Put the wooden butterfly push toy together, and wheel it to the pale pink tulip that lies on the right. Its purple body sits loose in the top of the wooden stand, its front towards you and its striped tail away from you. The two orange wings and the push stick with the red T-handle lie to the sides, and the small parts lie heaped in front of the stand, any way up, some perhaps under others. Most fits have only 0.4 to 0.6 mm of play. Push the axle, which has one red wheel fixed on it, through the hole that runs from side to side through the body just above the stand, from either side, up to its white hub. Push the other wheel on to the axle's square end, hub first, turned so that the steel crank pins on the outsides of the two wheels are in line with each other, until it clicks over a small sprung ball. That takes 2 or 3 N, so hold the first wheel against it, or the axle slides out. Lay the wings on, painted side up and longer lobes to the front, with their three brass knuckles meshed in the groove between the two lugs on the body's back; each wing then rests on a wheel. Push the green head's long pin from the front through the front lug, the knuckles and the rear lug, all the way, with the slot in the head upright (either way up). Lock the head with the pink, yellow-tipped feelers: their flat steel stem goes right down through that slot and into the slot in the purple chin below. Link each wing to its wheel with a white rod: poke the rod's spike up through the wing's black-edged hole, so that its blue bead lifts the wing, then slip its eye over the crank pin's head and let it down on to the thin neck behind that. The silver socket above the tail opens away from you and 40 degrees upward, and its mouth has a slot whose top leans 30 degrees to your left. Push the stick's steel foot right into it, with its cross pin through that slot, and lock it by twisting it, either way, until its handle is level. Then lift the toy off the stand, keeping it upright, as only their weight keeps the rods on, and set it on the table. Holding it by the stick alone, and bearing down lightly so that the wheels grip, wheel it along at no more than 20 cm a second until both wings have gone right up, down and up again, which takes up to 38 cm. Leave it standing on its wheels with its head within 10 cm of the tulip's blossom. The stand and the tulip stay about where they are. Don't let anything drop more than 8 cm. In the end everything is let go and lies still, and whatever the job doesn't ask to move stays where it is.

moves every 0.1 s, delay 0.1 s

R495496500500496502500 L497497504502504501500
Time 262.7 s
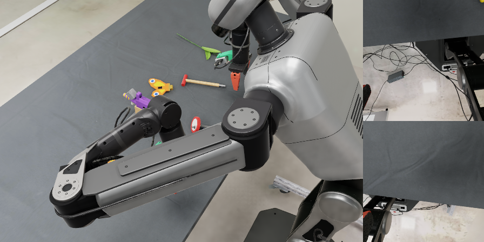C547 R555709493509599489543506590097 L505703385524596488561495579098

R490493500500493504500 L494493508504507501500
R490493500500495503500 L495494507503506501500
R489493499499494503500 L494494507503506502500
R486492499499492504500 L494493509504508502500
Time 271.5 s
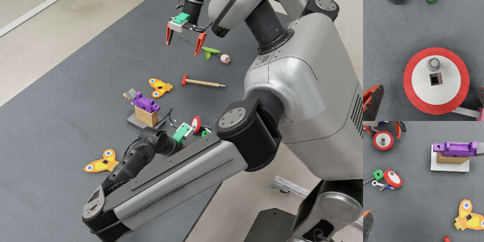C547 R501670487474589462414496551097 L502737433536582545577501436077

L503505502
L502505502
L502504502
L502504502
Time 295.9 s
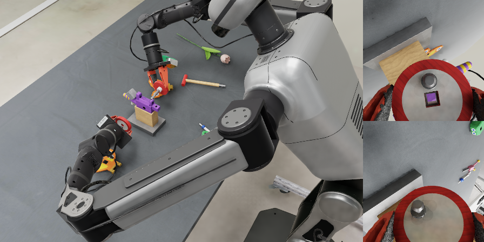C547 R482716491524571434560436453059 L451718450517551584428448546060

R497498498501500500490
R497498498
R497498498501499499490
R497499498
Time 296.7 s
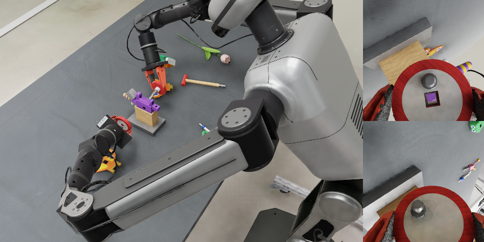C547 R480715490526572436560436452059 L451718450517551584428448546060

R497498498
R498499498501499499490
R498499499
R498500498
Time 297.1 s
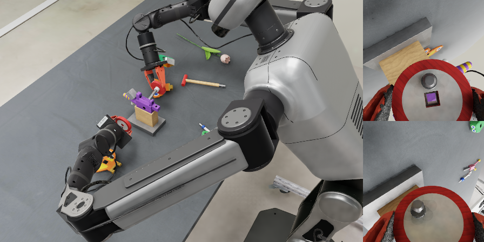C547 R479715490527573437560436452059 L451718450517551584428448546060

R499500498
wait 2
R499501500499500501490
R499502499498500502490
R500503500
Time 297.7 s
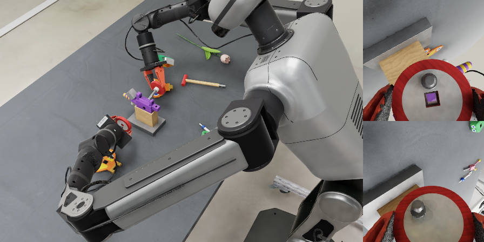C547 R479715490527573437560436452059 L451718450517551584428448546060

R501503500498501501490
R501503499497501501490
R501503499497500502490
R501503499
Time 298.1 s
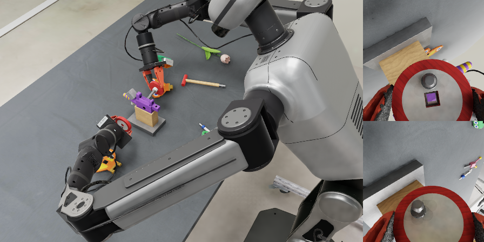C547 R478715489525572435562437453059 L451718450517551584428448546060

R501503499
R501503498
R501502497
R501502496
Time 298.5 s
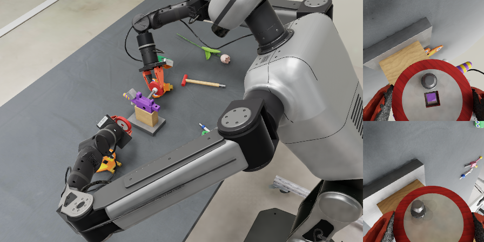C547 R478715489524572435562437453059 L451718450517551584428448546060

R500502496
R501502497
R501502497
R500502497
R500502496
R500502496
R500502496
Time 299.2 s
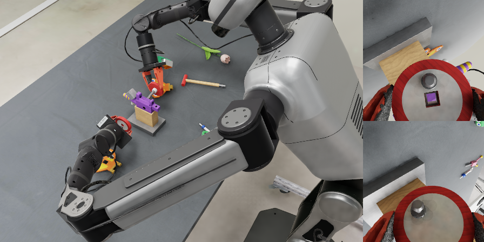C547 R477715489524572435562437453059 L451718450517551584428448546060

R500503496
R500503495
R500502496
R500502497
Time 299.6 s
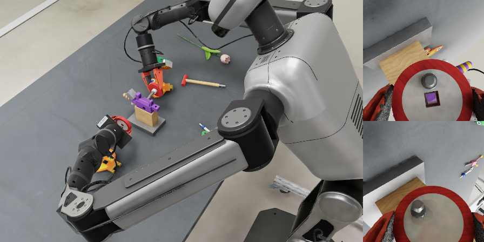C547 R477715488524572435563437454059 L451718450517551584428448546060

R501502497
R501502497
R501502498
R501502498
R501502498
R500502499
hold
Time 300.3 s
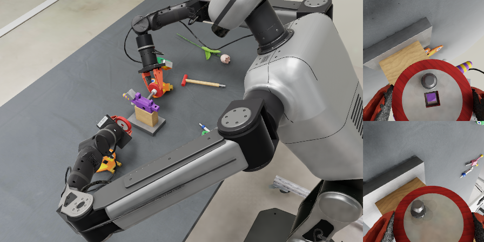C547 R477715488524572435562437453059 L451718450517551584428448546060

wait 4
R501500501
R503499503
R504499505
R504499507
R504499508
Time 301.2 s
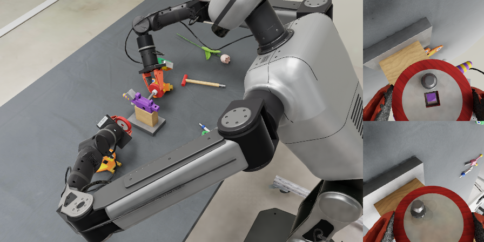C547 R478716488524571434562437454059 L451718450517551584428448546060

R504499507
R505500507
R506500507
R506500507
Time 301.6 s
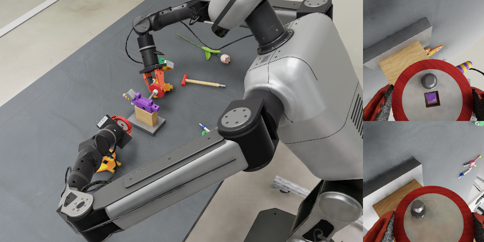C547 R478716488524571434562436454059 L451718450517551584428448546060

R505500507
R504500508
R504500507
R504500507
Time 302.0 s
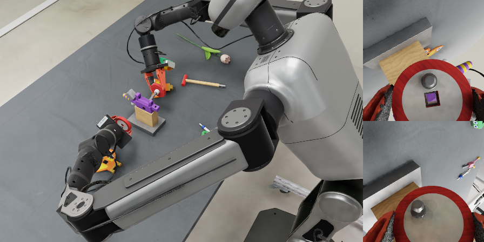C547 R480716488524571434563436455059 L451718450517551584428448546060

R504501507
R504501507
R505501507
R505501507
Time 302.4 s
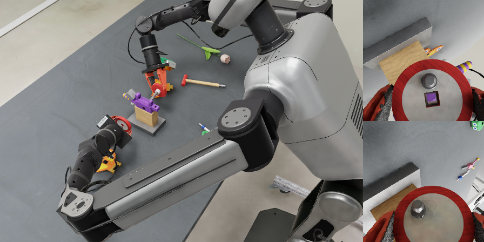C547 R481716488524571434563436455059 L451718450517551584428448546060

R505501508
R504501508
R504500507
R503500507
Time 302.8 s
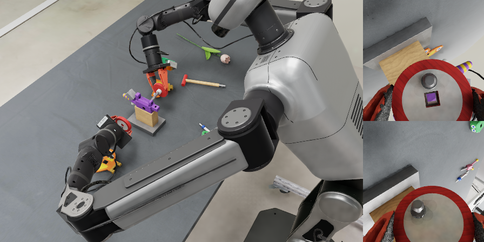C547 R481716489524571433563436455059 L451718450517551584428448546060

R503500507
R502500507
R502500506
R502500506
R502500506
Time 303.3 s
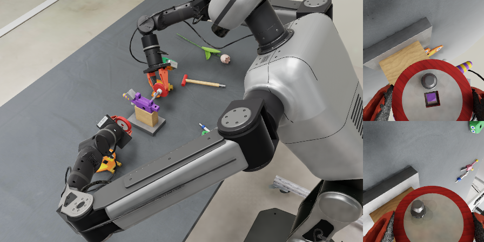C547 R482716489524571434562436455059 L451718450517551584428448546060

R501500505
R500499503
hold
hold
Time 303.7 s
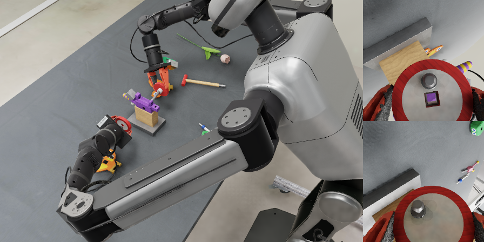C547 R482716490524571434562436454059 L451718450517551584428448546060

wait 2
R500500502
R500500503
R500500503499500501490
R500500503
R499500503
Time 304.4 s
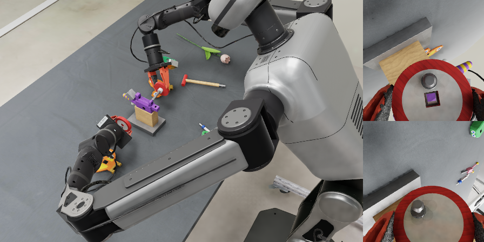C547 R482717491524571434563437455059 L451718450517551584428448546060

R499500503498500500490
R499499503
hold
R499499500
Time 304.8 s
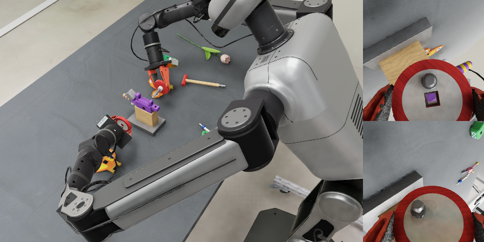C547 R482717493524571433562436455059 L451718450517551584428448546060

hold
hold
R499499498
R499499498
hold
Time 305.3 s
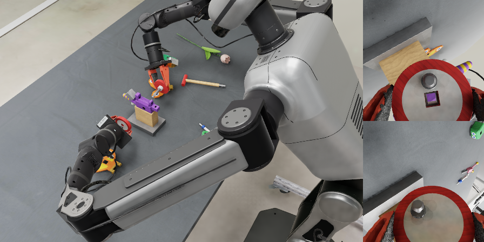C547 R482716494524570433562436455059 L451718450517551584428448546060

hold
R499501498499500502490
R498501498498500502490
R498501498
R499502498498500501490
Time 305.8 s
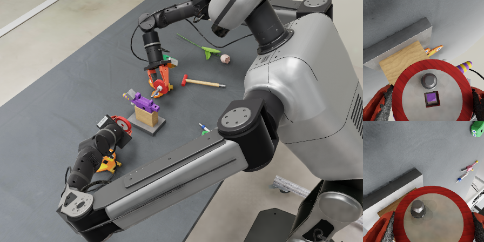C547 R482716493523570432564436456059 L451718450517551584428448546060

R499502497497500502490
R499502498
R499502498
R498502498498500501490
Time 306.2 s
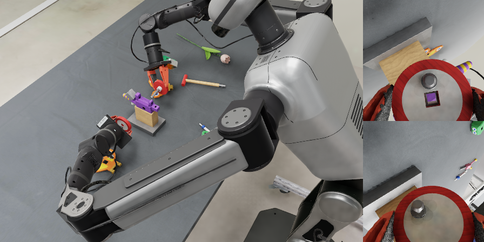C547 R482716492522568430565436458059 L451718450517551584428448546060

R498502497
R498503497498500501490
R498502497498500502490
R499502498
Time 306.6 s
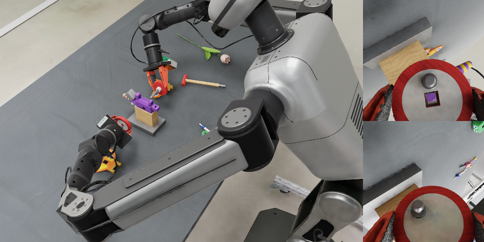C547 R481717492521567429566436460059 L451718450517551584428448546060

R499501499
R500501499
hold
R499500499
R499500499501500499490
R498499498502500499490
R497498498503500499490
